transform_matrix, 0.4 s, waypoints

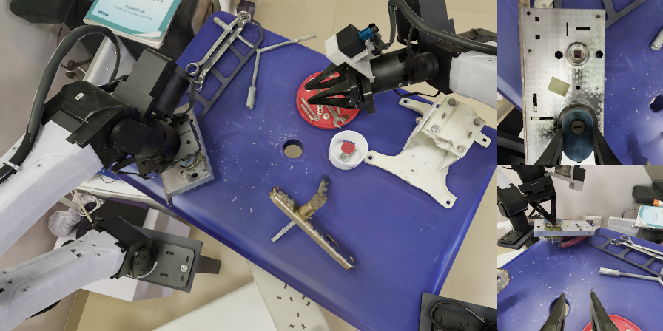R 326 49 134, -29 91 -29, 96 28 -6, 22. L 189 251 105, 22 -3 -98, 55 -82 15, 27. Camera 24 35 663, 28 17 -95, 22 -97 -10
right matrix: -0.029 0.957 -0.287 0.326 0.298 0.283 0.912 0.049 0.954 -0.059 -0.294 0.134; gripper: 0.022
left matrix: 0.806 0.550 0.218 0.189 0.569 -0.822 -0.028 0.251 0.164 0.147 -0.976 0.105; gripper: 0.027

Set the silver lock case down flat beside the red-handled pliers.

right matrix: -0.052 0.953 -0.298 0.323 0.259 0.301 0.918 0.048 0.964 -0.030 -0.263 0.153
left matrix: 0.729 0.637 0.250 0.188 0.658 -0.753 0.000 0.256 0.188 0.165 -0.968 0.091; gripper: 0.000
